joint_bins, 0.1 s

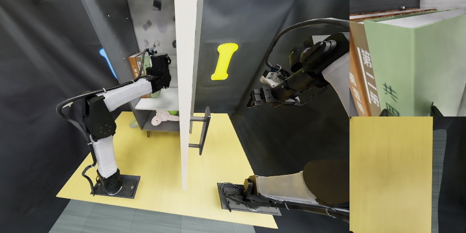R joints -13 77 99 -84 -6 -12, 278 -355 439, 49 0 -87, 1 -100 1, 92. L joints -32 112 107 3 -71 -1, 504 183 529, 78 63 0, 63 -78 0, 33. Camera -98 -32 707, 73 11 -67, 9 -99 -6

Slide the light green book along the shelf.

128 128 128 128 128 128 255 127 130 130 128 126 128 85
